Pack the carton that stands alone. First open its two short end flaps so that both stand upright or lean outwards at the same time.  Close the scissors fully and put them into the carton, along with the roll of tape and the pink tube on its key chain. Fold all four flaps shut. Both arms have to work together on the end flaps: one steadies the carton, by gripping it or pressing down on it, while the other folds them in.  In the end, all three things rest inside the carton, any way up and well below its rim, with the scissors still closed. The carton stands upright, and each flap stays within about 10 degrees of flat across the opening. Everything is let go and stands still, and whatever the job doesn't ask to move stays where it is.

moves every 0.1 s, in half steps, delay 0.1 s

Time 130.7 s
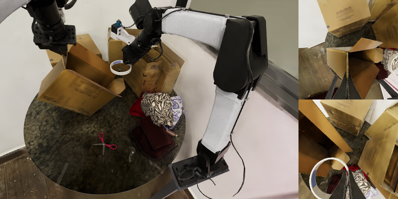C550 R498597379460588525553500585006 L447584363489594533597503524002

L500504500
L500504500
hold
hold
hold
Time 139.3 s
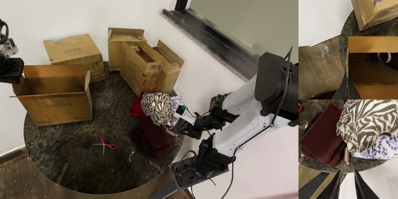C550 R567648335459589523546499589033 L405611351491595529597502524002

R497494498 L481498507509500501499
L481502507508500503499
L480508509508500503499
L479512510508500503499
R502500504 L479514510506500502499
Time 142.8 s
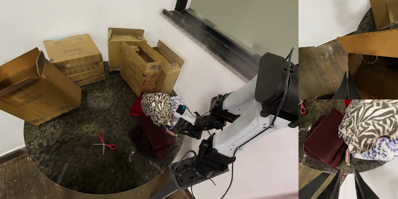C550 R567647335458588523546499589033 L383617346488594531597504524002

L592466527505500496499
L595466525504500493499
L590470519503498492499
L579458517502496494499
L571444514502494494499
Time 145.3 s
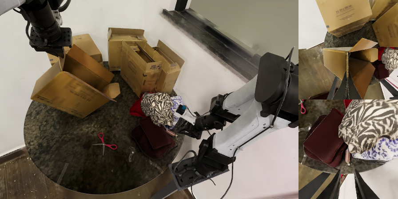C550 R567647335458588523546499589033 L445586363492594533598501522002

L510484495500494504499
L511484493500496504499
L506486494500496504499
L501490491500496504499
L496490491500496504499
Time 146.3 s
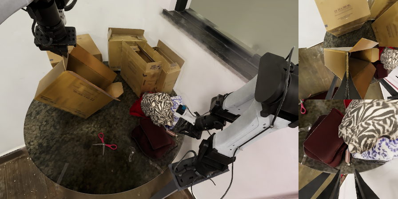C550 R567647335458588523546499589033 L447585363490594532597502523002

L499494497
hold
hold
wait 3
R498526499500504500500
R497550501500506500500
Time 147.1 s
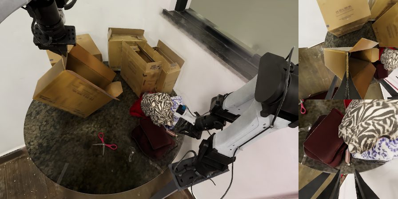C550 R567648335458588523546499589033 L447584362489594532597503524002

R497548501500506500500
R496544510504506498500
R497536524510504495500
R494534520508504495500
R494530517508504495500
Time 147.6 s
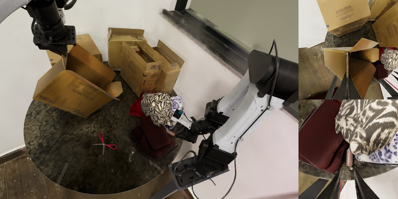C550 R565658334457588520549503587033 L447584362489594532597503524002

R494524520508504495500
R494522517507502497500
R494518513507502497500
R496512510
R495510508
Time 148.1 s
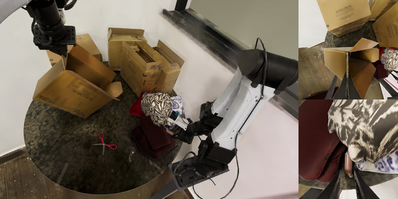C550 R563662336459588523550501587033 L447584362489594532597503524002

R493512507
R491514506
R492512505
R497506505
R500502504
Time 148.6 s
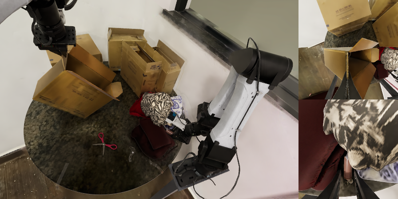C550 R562664337459588524550500587033 L447585362489594532597503524002

hold
hold
hold
R498502496
R499502494
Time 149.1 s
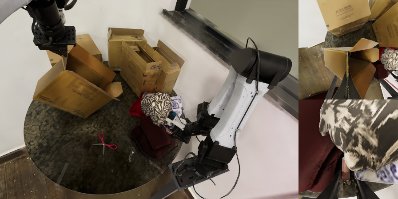C550 R562664338460588525550498586033 L447585362489594532597503524002

R498500496
hold
hold
hold
hold
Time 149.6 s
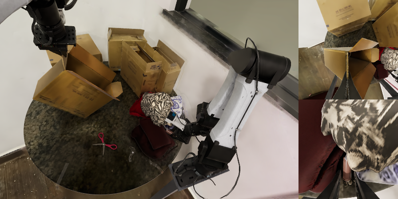C550 R562664338460588525550499586033 L447585362489594532597503524002

hold
hold
R500500500500500500495
R500500500500500500495
R500500500500500500490
R500500500500500500490
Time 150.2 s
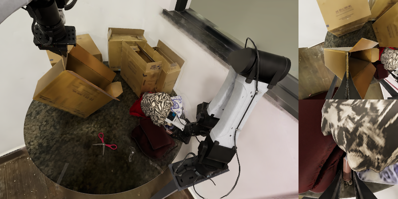C550 R562664337460588525550499586025 L447585362489594532597503524002

R500500500500500500490
R500500500500500500490
R500500500500500500491
R500500500500500500491
R500500500500500500495
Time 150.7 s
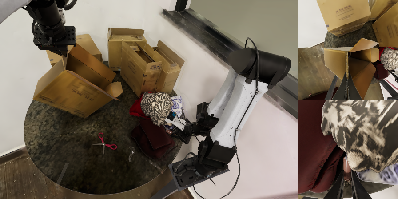C550 R562664337460588525550499586018 L447585362489594532597503524002

R500500500500500500495
R500500500500500500495
R500500500500500500505
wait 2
R509498496
R518496490
R524496484
R528494482
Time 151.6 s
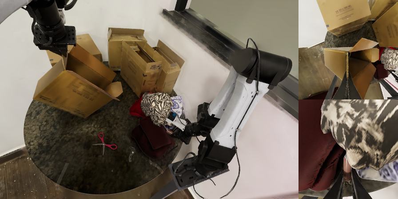C550 R564664337460588525552500585018 L447585362489594532597503524002

R520468484
R516444486502492501500
R508418491502492501500
R502408482497494505500
R482398479490492508500
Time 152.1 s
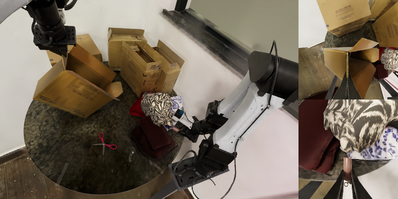C550 R569653338463588530551493586018 L447585362489594532597503524002

R470392481487492509500
R439402492485486509500
R415418500482480510500
R409442506480482509500
R419454515482488505500
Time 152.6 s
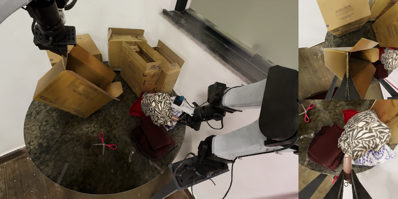C550 R560636340458588525540493591018 L447585362489594532597503524002

R430456529489490502500
R457468527494496501500
R456470532496496500500
R449470532496492500500
R434462541498486499500
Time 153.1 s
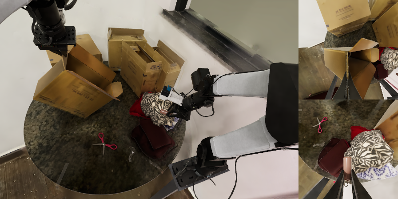C550 R545629344455588514529500596018 L447585362489594532597503524002

R453468537502492501500
R454468535502492501500
R448468533500490500500
R430460543500484500500
R449466536502488501500
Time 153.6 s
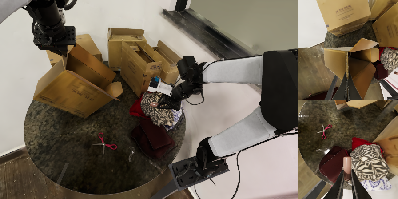C550 R535624349454588509520500598018 L447585362489594532597503524002

R451468536500490500500
R449468532498488499500
R430462539500482500500
R449468532502486501500
R450470530500486500500
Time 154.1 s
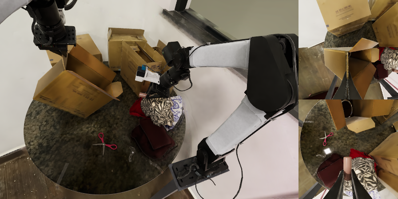C550 R522618356453588505509499600018 L447585362489594532597503524002

R449468529498486499500
R430462539500480500500
R449470529502484501500
R451470526500484500500
R447470523498482499500
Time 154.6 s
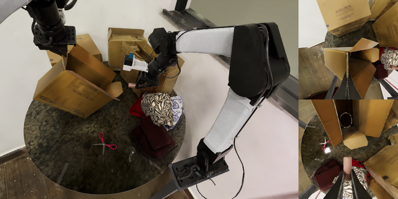C550 R511612363453588500499500600018 L447585362489594532597503524002

R435466532500478500500
R449472525502482501500
R460478518500484500500
R468482513498484499500
R464480515499484502500
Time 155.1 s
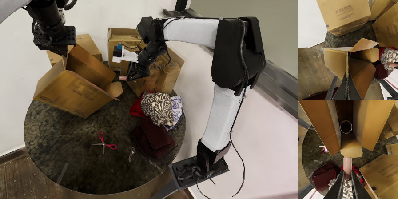C550 R501607368454588496491499600018 L447585362489594532597503524002

R468484513499486502500
R474486507499488502500
R477488507499490502500
R479488508499490502500
R479488508499490502500
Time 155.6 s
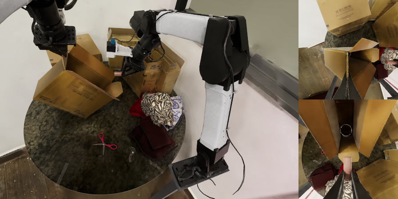C550 R496605370455589493485500599018 L447585362489594532597503524002

R480490509498490503500
R480490506500490504500
R485492505500492504500
R487494501500494504500
R490494501500494504500
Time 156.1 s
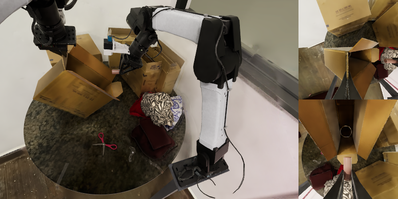C550 R494604372455589492482500598018 L447585362489594532597503524002

R489494502500494504500
R489494502500494504500
R489496502500496504500
R490498501
R494498498
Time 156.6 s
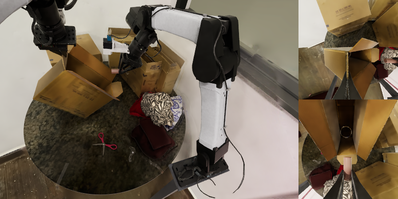C550 R493604372455589491481500598018 L447585362489594532597503524002

R496498500
hold
hold
hold
hold
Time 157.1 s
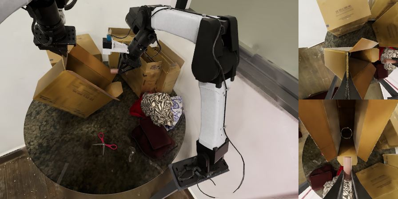C550 R492603372454588490480500598018 L447585362489594532597503524002

R483524497
R468548491
R459566490
R456584487
R457588494
R459580498503506499500
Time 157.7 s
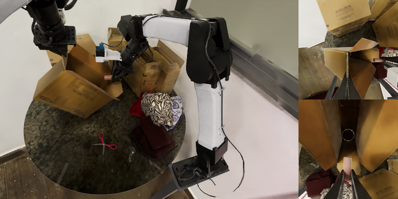C550 R486612368454588488477501597018 L447585362489594532597503524002

R461570501504506500500
R467560503504508500500
R474552507504508498500
R481546507504508498500
R492534509502508497500
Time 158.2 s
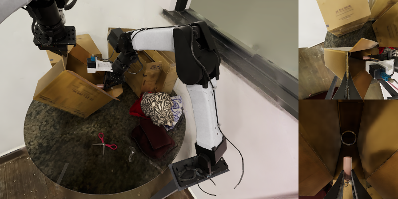C550 R477624366453587488476501597018 L447585362489594532597503524002

R495530508503508495500
R497528508503508495500
R495530504503508495500
R495532504503506495500
R498532503503506495500
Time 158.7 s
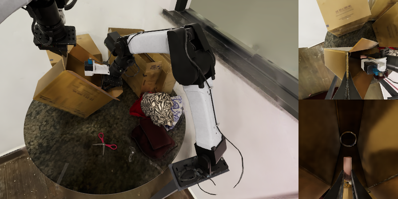C550 R475626366452587488477501597018 L447585362489594532597503524002

R500534504502506494500
R502532504502508494500
R505526503502508494500
R507520504502506494500
R508518505502506494517
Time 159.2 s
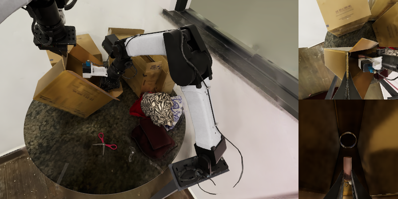C550 R473628366452587488477501597018 L447584362489594532597503524002

R510518506502506494517
R510518506502506494511
R510516504502506494500
R509514501502504494500
R506510502
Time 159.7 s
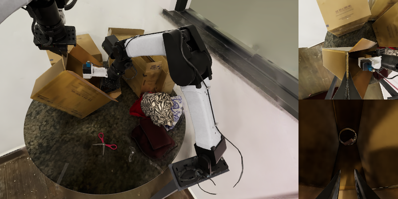C550 R474630366454588490479501598034 L447585362490594532597503524002

R502504501
hold
hold
hold
hold
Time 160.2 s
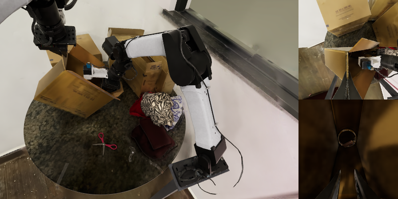C550 R474631367455589491480500598034 L447585362490594532597503524002

hold
hold
hold
hold
hold
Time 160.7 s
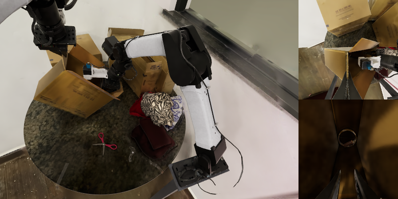C550 R474631366455589491480500598034 L447585362490594532597503524002

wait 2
R520478506
R541458510
R552444512
R564422515
R565400517503498507500
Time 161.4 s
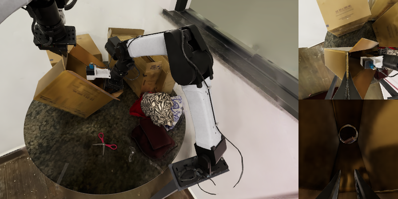C550 R479631367457590489481502598034 L447585362490594532597503524002

R558398513505496508500
R560398507502494508500 L477500499
R561402505502494508500 L452500498
R556404505502494508500 L442498494
R529436480507486504509 L433496500
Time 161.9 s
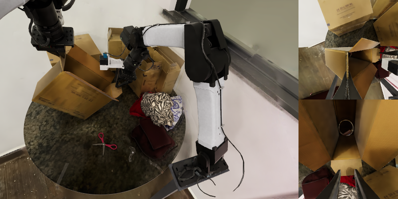C550 R493619371457590489482503598034 L443585361489595531597504524002

R501468453509478501509 L438496504
R484502431511470498505 L445500505504504498499
R484508440509476496500 L462504504503506499499
R486512451514476497509 L462504504
R485510460517478499509 L457502504501506498499
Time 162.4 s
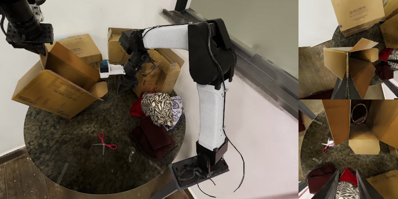C550 R491622360462591483469504595047 L431584360488594532597504525002

R485520453518474497505 L448502503
R485506467517480499500 L456502503
R482506465517478499509 L457502501
R480510464520478498509 L457502501502506497499
R482524453518474495505 L449502498502506497499
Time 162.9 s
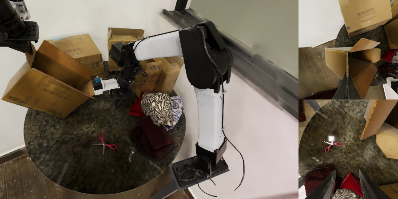C550 R489630350469594483456502590060 L421584359489594532597503525002

R483512463515478498500 L458502499
R481514467515478498509 L456502503
R485526464514478497509 L457502504
R485538453514476492505 L450504501
R488532459510480495500 L460504500
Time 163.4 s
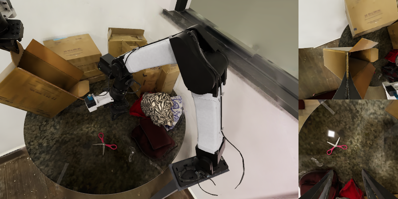C550 R485636339476596485443499582069 L411584358489594532597503525002

R488540459510478492509 L477504502
R489546458511478490509 L497504505
R489552453511476490505 L504504505
R493544458508480491500 L506504506
R494536465507482493509 L506504506
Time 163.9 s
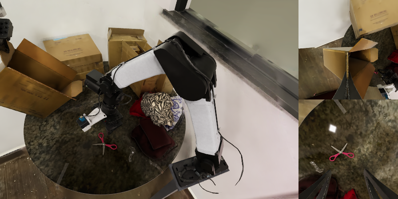C550 R481645327483597485431499572078 L406584358488594532597503525002

R493528477509486494509 L504502505
R495526478509486494505 L502502504
R497524479508488495500 L501504503
R497520482506490494500
R500516488505492496500
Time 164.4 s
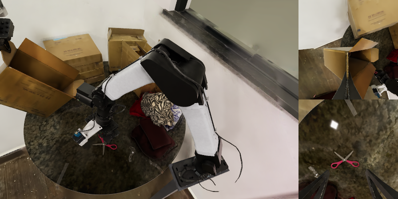C550 R479650322487598487426499567086 L407584358490594533597502524002

R503514492505492496500
R500512493505492496500
R500512493505492496500
R501512491503492495500
R499506494504494498500
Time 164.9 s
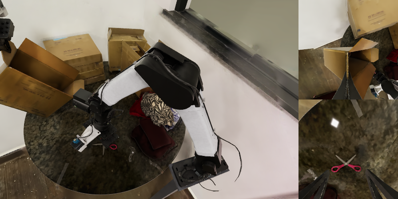C550 R479653319490599488423500564086 L407584358490594533597502524002

hold
R497498505
R498498506
R500498504
R500496504
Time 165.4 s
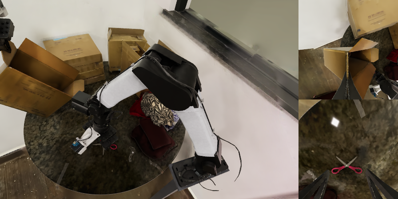C550 R478654318490599489423500563086 L407584358490594533597502524002

R500496504
R501496503
hold
hold
hold
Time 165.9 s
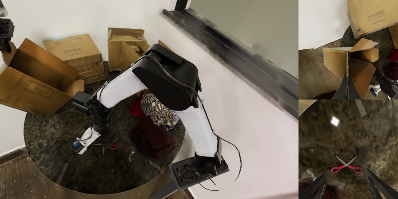C550 R479654319491599489422499562086 L407584358490594533597502524002

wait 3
R495516492
R494532487
R492542483
R494542484
R495540485
R496534488
